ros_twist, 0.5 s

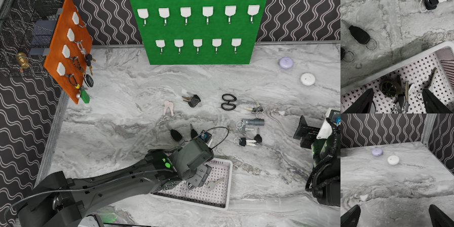R 364 -343 88, 93 -16 -33, -18 -98 -4, 90. L 224 25 65, 35 -27 -90, -53 -85 5, 66. Camera -3 -1 868, 44 13 -89, 7 -99 -11

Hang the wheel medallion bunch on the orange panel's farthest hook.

right_twist: {linear: {x: 0.000, y: 0.000, z: 0.000}, angular: {x: 0.00, y: 0.00, z: 0.00}}
right_gripper: {position: 0.090}
left_twist: {linear: {x: -0.003, y: 0.005, z: -0.025}, angular: {x: 0.07, y: 0.03, z: -0.04}}
left_gripper: {position: 0.066}
